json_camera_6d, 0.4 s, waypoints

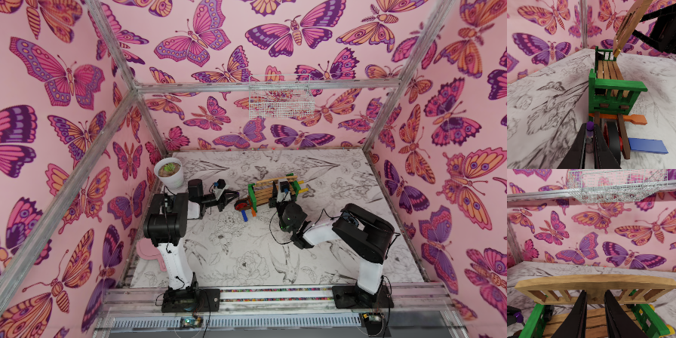R 97 60 862, -16 -80 58, 99 -14 9, 24. L -80 115 950, 91 -16 38, 37 71 -59, 11. Camera 887, -2 -64 -77
{"right": {"position": [0.097, 0.060, 0.862], "rotation": [-0.012, -0.589, -0.808, 0.986, -0.140, 0.087], "gripper": 0.024}, "left": {"position": [-0.080, 0.115, 0.950], "rotation": [0.173, -0.684, -0.709, 0.375, 0.711, -0.594], "gripper": 0.011}}

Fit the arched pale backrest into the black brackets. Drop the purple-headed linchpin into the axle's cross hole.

{"right": {"position": [0.097, 0.060, 0.862], "rotation": [-0.012, -0.589, -0.808, 0.986, -0.140, 0.088], "gripper": 0.000}, "left": {"position": [-0.079, 0.116, 0.952], "rotation": [0.168, -0.685, -0.709, 0.374, 0.710, -0.597], "gripper": 0.000}}
